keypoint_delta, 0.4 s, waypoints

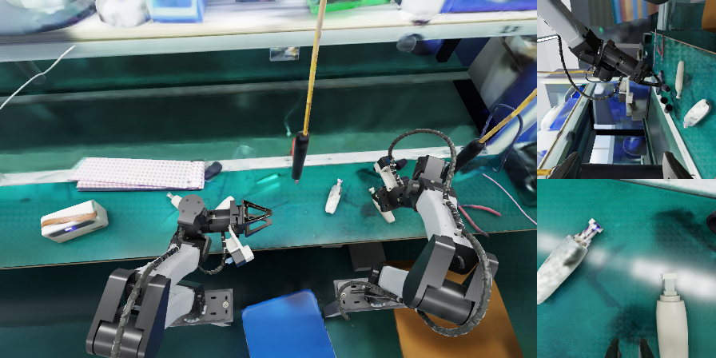R 326 804 377, -26 86 43, 94 11 33, 15. L -5 693 265, 100 1 7, -1 100 -2, 57. Camera 895, 0 88 48, 100 0 0

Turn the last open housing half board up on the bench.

R507505504472503479542508506 L500500500499505501499496502
